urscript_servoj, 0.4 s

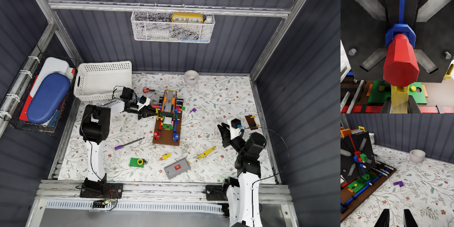R joints -18 37 22 -5 -45 -15, 270 -263 200, 84 48 -25, 49 -87 -1, 19. L joints -11 129 82 -23 80 68, 398 61 88, -11 -98 -14, -99 11 3, 19. Camera -100 -15 981, 48 -1 -88, 2 -100 2
servoj([-0.3169, 0.6524, 0.3756, -0.0802, -0.7816, -0.2557]) # right
rq_move(203) # right
servoj([-0.1877, 2.2498, 1.4351, -0.3982, 1.3986, 1.1795]) # left
rq_move(203) # left

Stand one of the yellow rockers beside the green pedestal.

rq_move(207) # right
servoj([-0.2122, 2.2349, 1.3973, -0.2554, 1.3817, 1.0613]) # left
rq_move(222) # left
